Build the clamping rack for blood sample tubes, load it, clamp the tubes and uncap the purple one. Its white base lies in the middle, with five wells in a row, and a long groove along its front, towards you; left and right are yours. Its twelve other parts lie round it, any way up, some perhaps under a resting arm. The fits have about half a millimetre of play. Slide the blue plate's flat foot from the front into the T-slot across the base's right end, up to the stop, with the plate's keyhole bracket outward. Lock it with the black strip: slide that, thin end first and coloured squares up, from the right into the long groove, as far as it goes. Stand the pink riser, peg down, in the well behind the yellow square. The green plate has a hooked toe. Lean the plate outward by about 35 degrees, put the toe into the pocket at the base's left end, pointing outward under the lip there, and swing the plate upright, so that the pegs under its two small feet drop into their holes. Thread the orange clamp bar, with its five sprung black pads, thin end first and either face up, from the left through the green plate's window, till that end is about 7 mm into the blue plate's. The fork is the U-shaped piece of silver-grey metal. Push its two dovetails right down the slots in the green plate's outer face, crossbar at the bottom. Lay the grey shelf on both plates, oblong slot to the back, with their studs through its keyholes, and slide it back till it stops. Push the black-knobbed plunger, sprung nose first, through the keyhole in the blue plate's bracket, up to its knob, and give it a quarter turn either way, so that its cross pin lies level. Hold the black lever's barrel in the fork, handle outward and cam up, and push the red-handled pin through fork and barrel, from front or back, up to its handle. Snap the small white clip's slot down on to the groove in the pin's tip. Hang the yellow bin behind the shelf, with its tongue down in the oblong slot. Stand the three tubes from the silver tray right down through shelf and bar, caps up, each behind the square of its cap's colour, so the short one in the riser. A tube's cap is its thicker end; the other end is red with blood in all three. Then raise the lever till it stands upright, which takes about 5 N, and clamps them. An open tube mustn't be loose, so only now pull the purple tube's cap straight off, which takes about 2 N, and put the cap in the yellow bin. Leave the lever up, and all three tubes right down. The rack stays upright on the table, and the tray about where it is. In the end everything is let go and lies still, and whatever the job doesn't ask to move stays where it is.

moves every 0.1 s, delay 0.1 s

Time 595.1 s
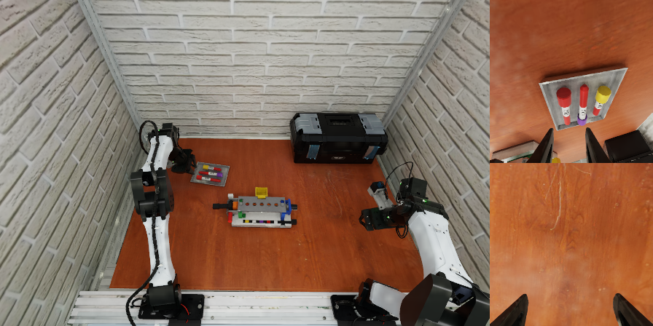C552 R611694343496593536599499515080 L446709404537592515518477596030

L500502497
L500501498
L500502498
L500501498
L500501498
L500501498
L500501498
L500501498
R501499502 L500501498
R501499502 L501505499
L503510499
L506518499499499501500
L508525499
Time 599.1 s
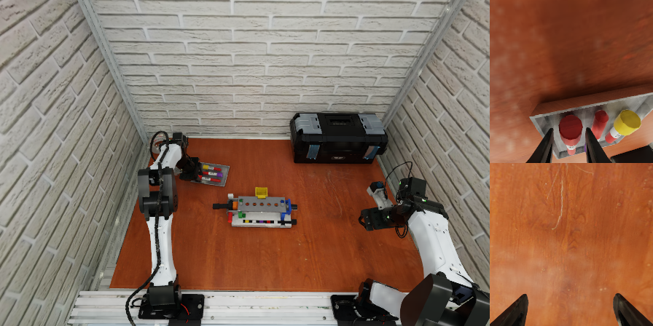C552 R610694343495593536599499516080 L451722404534593514517479596030

hold
hold
L500499500500500500470
L500499500500500500470
L500499500500500500481
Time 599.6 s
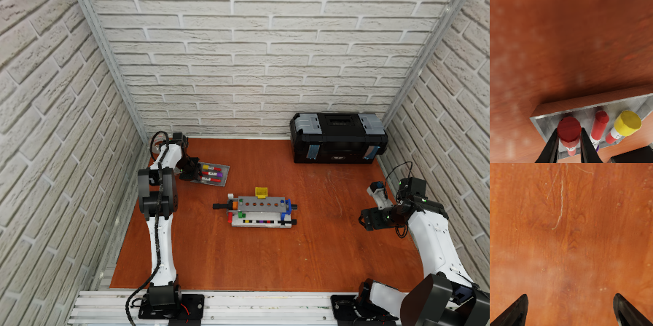C552 R610694343495593536599499516080 L451722404534593514517479596020

L500499500500500500481
L500499500500500500481
R496501501501498501500 L500496500
R492501503502496501500 L500493500
R483504505504491503500 L500486500
R475506507506487504500 L500479501
R464510509508483506500 L501470501502501500490
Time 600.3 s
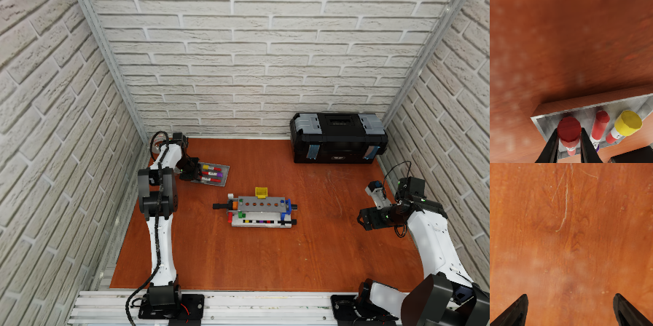C552 R608694344492593537598500520080 L451722404534593514516480596020

R457512510509480506500 L502463501503501501490
R454511512511478507500 L508456496505503503490
R454509514512477507500 L513449493508506505490
R468505511510484506500 L512452495509505504490
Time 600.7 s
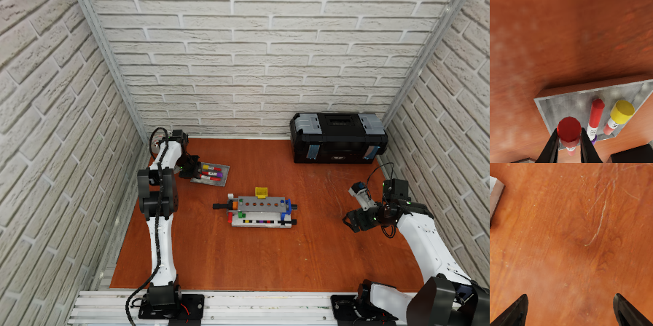C552 R595697347478589540592505540080 L451718403532594513518481596020

R469505510510485506500 L516448492512507506490
R468507510509485506500 L517449489514509508490
R469510507507485505500 L515457489513509508490
R467510508508484506500 L519453492517511510490
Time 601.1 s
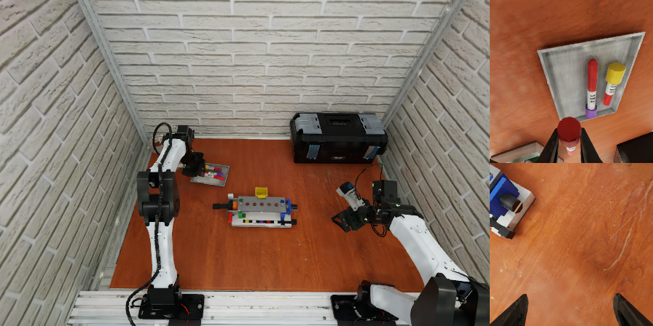C552 R585698350467584543584506554080 L457708399528595516525477594020

R465510510509483506500 L520451494519512511490
R469509508508485505500 L516457495518510510490
R465509509509483506500 L519455494520512511490
R463509510510482507500 L519455493521512512490
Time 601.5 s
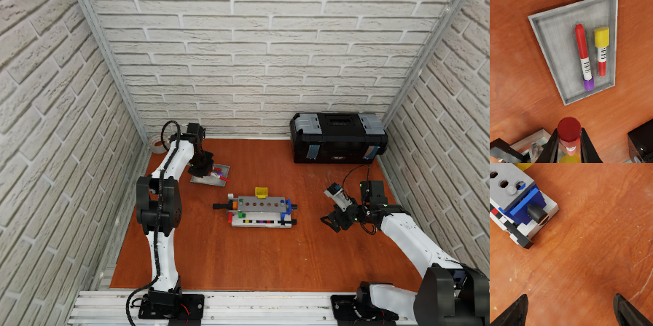C552 R576701352456579542574506567080 L465699395522595524538469587020

R469508507508485506500 L514462496518510510490
R467508507509483506500 L518459497520511510490
R463507509510482507500 L519459496522512511490
R460509508510480507500 L523460491523514514490
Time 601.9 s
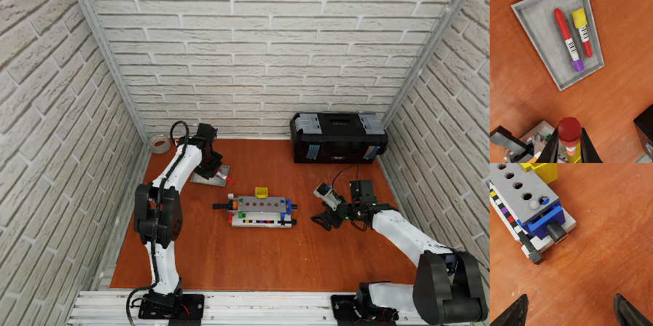C552 R566703355445574539562504578080 L472693391516593533551464578020

R461509507510481507500 L528456490525515514490
R471504506509485506500 L528454492527515514490
R478501505508489506500 L525457493527514514490
R487499503506493504500 L524459494527514514490
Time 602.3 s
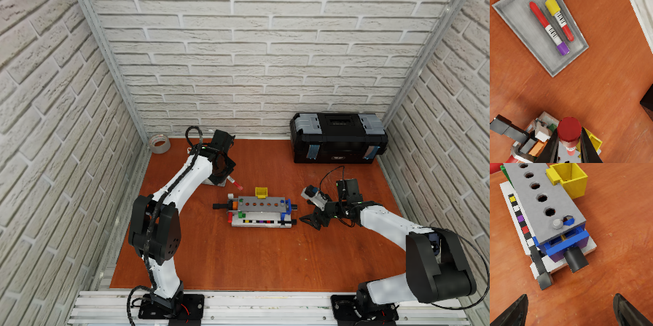C552 R556707357435569533548502588080 L482687384511589545568461562020

R491498501505495503500 L525460494527514514490
R494498500503497502500 L525460494527514514490
R495500498502497502500 L526459494528514514490
R496501498 L526459494528513513490
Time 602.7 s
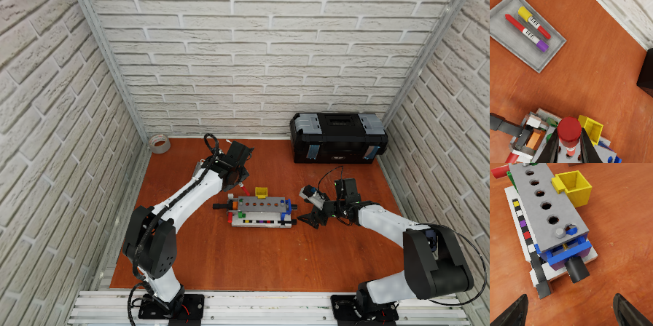C552 R554706358433566534545500589080 L492683378508581558583463541020

R496501498 L526460494528513512490
R497501498 L526462494528513512490
R497501498 L526463493528513512490
R497501498 L527465493528513511490
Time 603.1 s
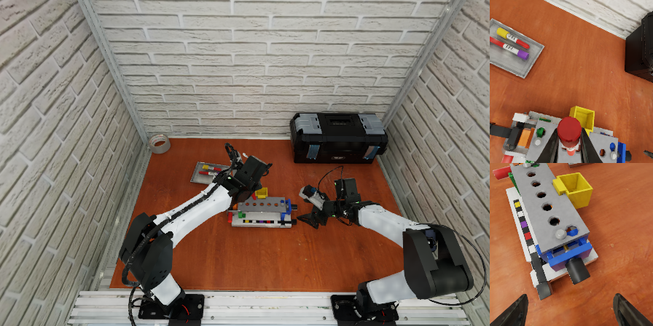C552 R554706358432566533544500590080 L503680373508570570594471519020

R497502498 L527465493528513510490
R497501498 L528468493528513510490
R498502498 L528469493528512509490
R498502497 L519468498523508504490
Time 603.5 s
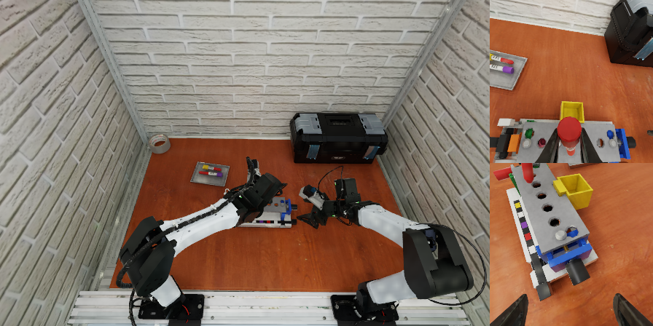C552 R554706358432565533544500590080 L512681367512559580599484497020

R498502497 L517470500521506503490
R498502497 L515472501520505501490
R498502498 L515478499518506502490
R498502497 L513480498515505501490
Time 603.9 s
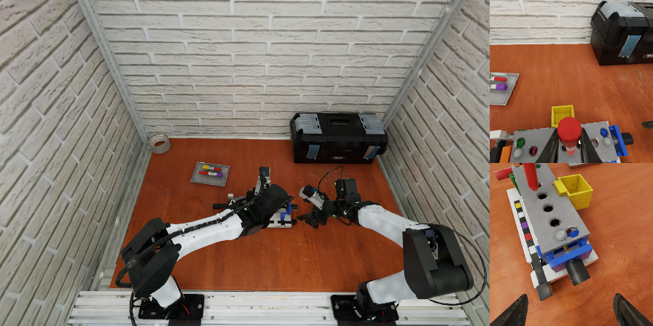C552 R554706358432565533544500590080 L518680365516548586599493485020

R498503497 L511481501513503500490
R498503497 L509483502512502499490
R499503497 L509488501510502499490
R499503497 L508491501509502499490
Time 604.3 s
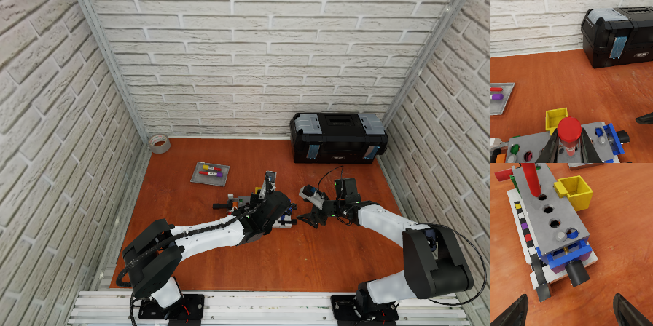C552 R553705359432565534543499590080 L521680363519542589598498480020

R499503497 L508490502508502499490
R499503497 L506490502508501498490
R499503497 L505490502507501498490
R499503497 L504489502507500497490
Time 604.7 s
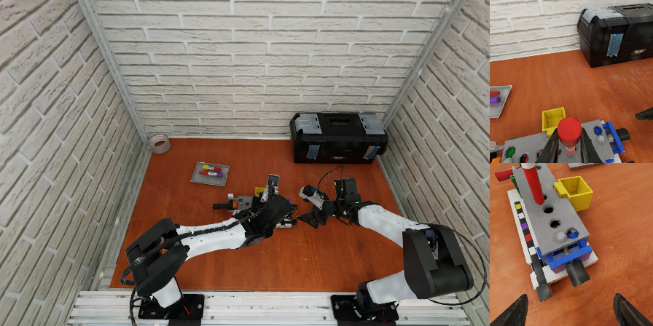C552 R553705359431565534543499590080 L523682363521540589597501477020

R499503497 L504487503506500497490
R499503497 L503486503506499496490
R500503497 L502485503505499496490
R500502498 L502486502505499496490
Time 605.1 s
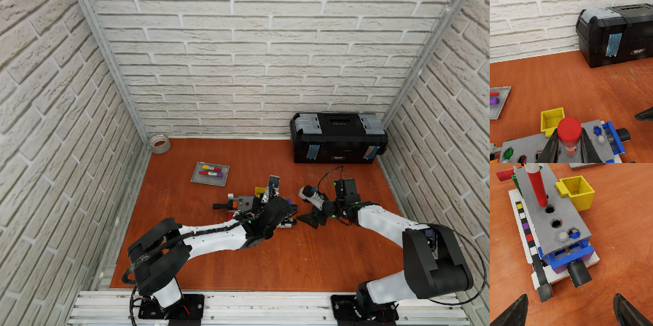C552 R553706358431565533543500590080 L523683363521538590597502476019

L502487502504500497490
L502487502504500497490
L502487502504500497490
L502487502504500497490
L502487502504499497490
L501488502504499497490
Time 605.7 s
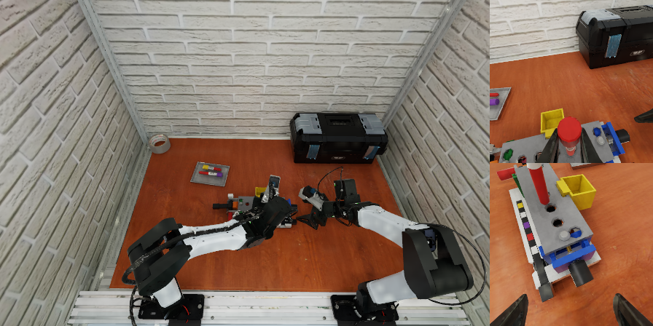C552 R553706358431565533543500590080 L523682363521538590597502476020

L501489502503499497490
L500491502503500498490
L500492501502500498490
L500492501
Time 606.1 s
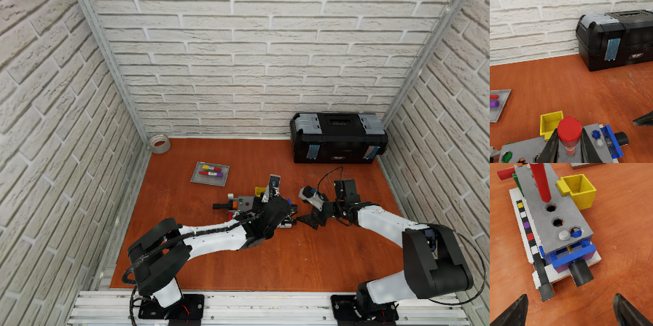C552 R553706358431565533543500590080 L524681363521536591597501477020

L500493501
L500493501
L500493501
L500493501
L500493501
L500493501
L500493501
L499494501
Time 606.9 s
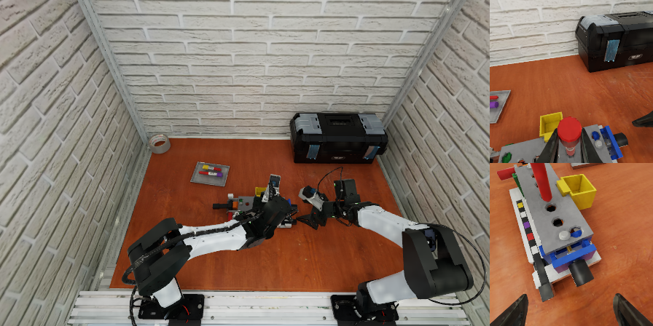C552 R553706358431565533543500590080 L524681363522535591597501477020

L499494500
L499495500
L499495500
L499495500
L499495500
L499495500
L499495500
L499495500
L499498500
L499502500
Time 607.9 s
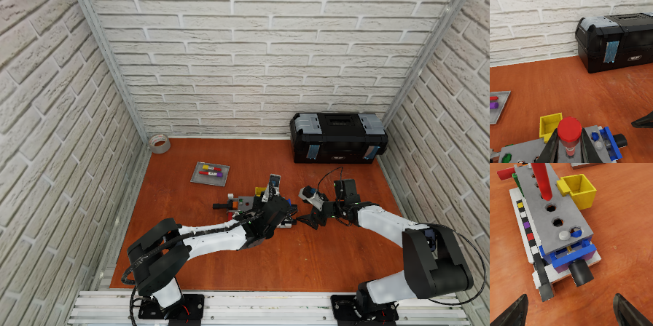C552 R553706358431565533543500590080 L524680363522535591597500477020

L499507500499500500490
L499511500
L499510500
L499509500
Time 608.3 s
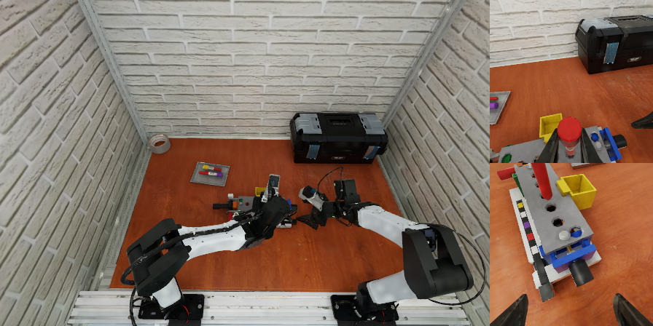C552 R553706358431565533543500590080 L524680363522534591597500477020

L500508501
L500507501
L500507501
L500507500
L500507500
L500507500
L500507501
L500507501
L500507500
L500507500
L500507500
L500507500
L500507500
L501506500
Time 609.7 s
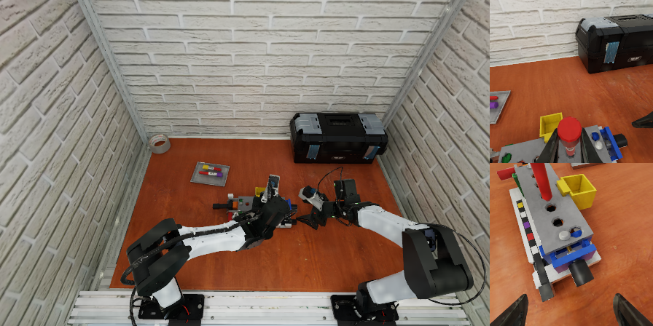C552 R553706358431565533543500590080 L524681363522534591597500477020

L501506500
L501505500
L501505500
L502505500
L502505500
L502505500
L501504501
L501504501
L502504500
L502507500
L502509501
L501509502
L502508501
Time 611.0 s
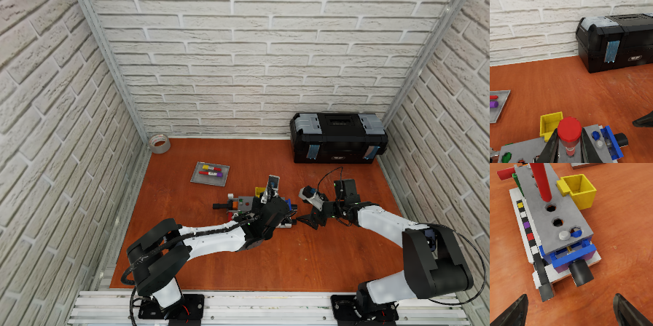C552 R553706358431565533543500590080 L523681363522534591597500477020

L502506500
L502505500
L502506500
L502506500
L502506500
L502506500
L502506500
L502505500
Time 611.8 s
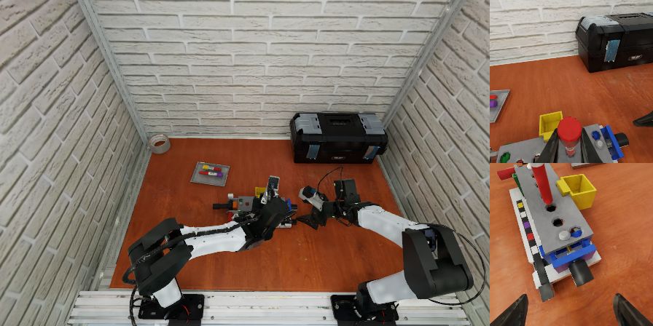C552 R553706358431565533543500590080 L524682363522534591597500477020

L501503500
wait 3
L500503501
L499505502
L499505502
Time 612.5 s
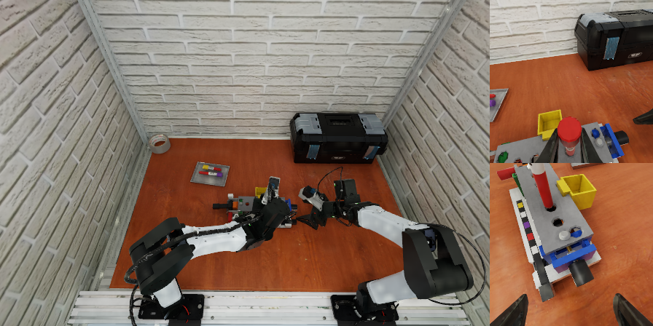C552 R553706358431565533543500590080 L524683363523535591597500476020

L499503502
hold
hold
hold
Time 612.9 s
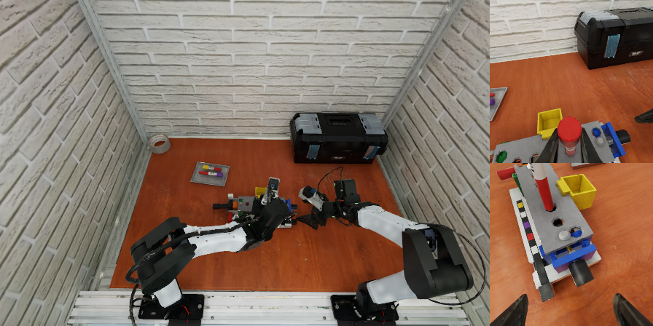C552 R553706358431565533543500590080 L524685363523536591597500476020

hold
L500501502499499500490
L500503502
L500503501
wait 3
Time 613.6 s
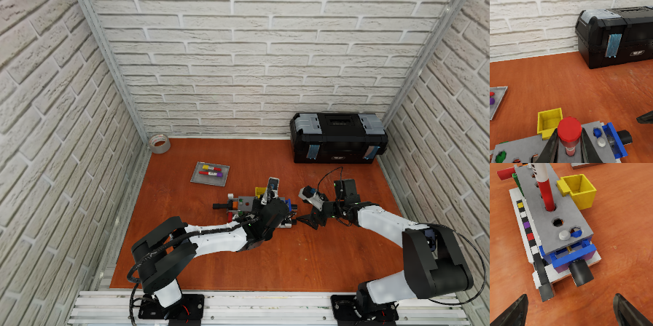C552 R553706358431565533543500590080 L524685363522536591597500476020

L500502500
L499504500
L499508500
L498512500499500501490
L499515499
L499516499
L499516499499500502490
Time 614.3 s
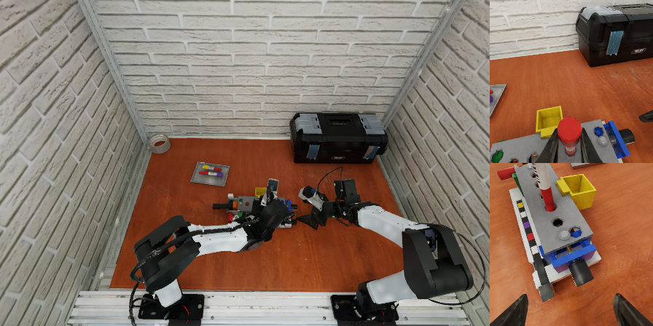C552 R553706358431565533543500590080 L524688364522536590597500476020

L498516499
L498516498
L498516498
L498516498
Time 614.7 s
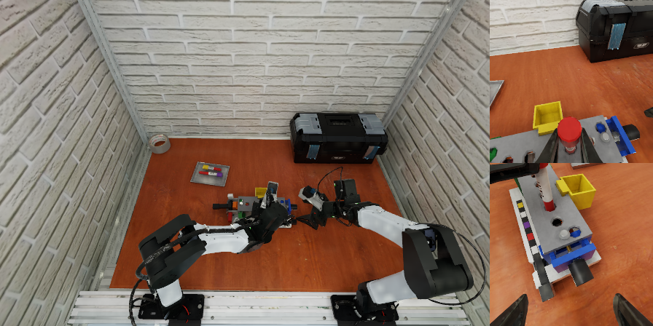C552 R553706358431565533543500590080 L524692363522537590597500476020

L498516499499500502490
L498516498
L498516498
L498513498
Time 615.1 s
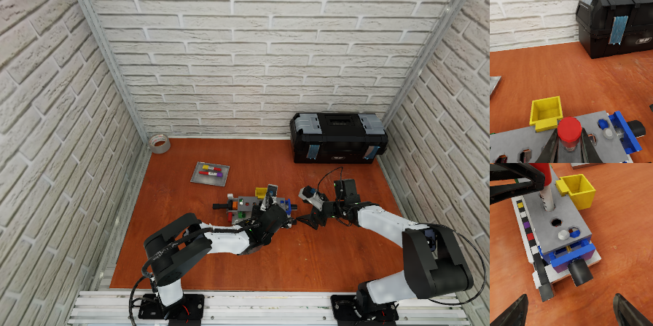C552 R553706358431565533543500590080 L524696363522538590597500476020

L497513498
L497514498498500503490
L497516497498500504490
L497517497498500504490
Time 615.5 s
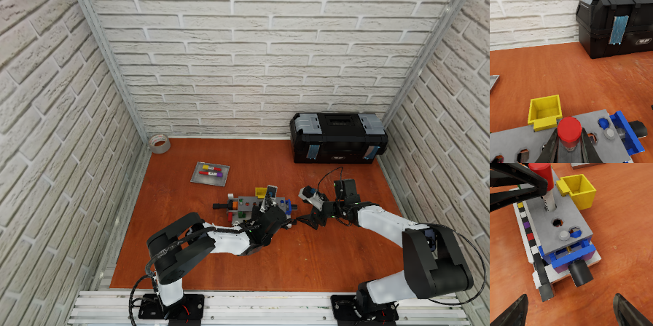C552 R553706358431565533543500590080 L524698364522537590597499477020

L496517497498500504490
L496515496498500504490
L496512496498500504490
L496512496498500504490
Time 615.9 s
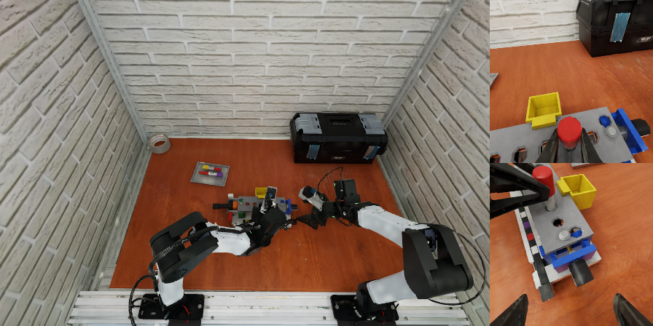C552 R553706358431565533543500590080 L524699364522537590597499477020

L496512496498501504490
L496512496498501504490
L497512496498501504490
L497512497497500504490
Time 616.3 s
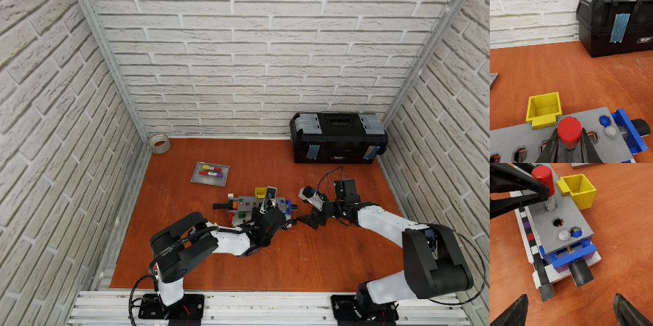C552 R553706358431565533543500590080 L524699364522536591597499477020

L497512497497500504490
L497512497497500505490
L497512497497501505490
L497512497497501505490
L497512497497500505490
L497512496497501505490
L497512497497501505490
L497512497497500505490
L497512497497500505490
L497512497497501505490
L497512497497501505490
L497512497497501505490
L497512497497501505490
L497512497497501505490
L497512497497500505490
L497512497497500504490
L497511497497500504490
L497512497498500505490
L498505497499500502490
L500499498500500500490
L500500498500500500532
L500500498500500500532
L500499498500500500527
L501497499
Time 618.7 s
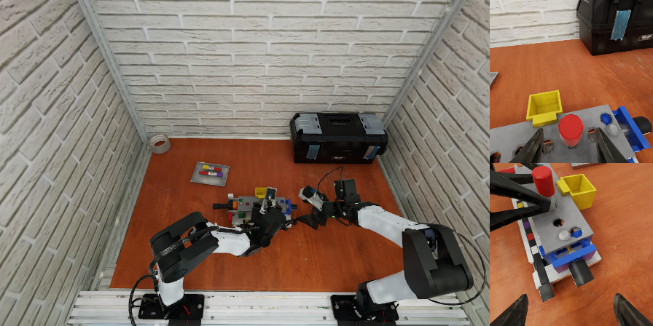C552 R553706358431565533543500590080 L523700363522537590597500477050

L501495500
L501494500
L501493497
L500492495
L499489489
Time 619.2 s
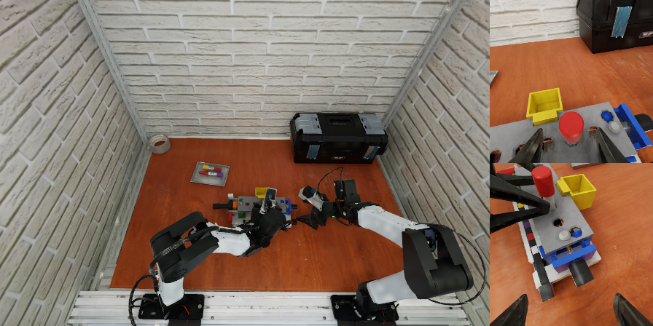C552 R553706358431565533543500590080 L523701363522538590597501476051

L497484485502499497500
L497477481503499496500
L496467480504498495500
L495461486504498495500
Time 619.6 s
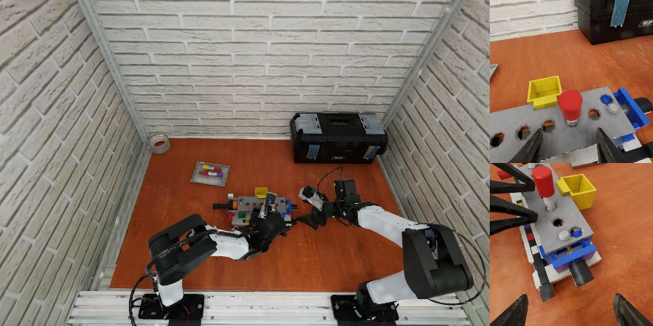C552 R553706358431565533543500590080 L522703358522541588597503474051

L494461491504497496500
L491463500502499500500
L489462506501501503500
L487459513499505507500
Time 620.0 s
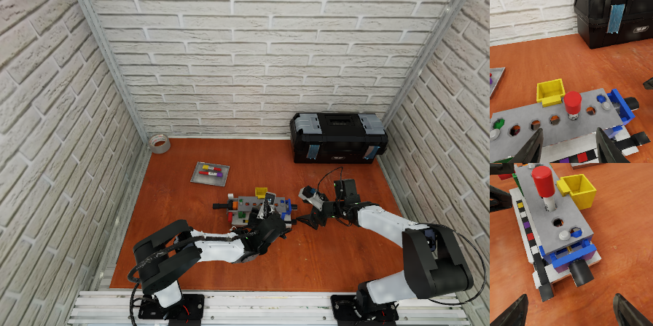C552 R553706358431565533543500590080 L520697355522542588596504474051

L487455519498509510500
L485459522496512514490
L486465520495516517490
L486473519494518520494
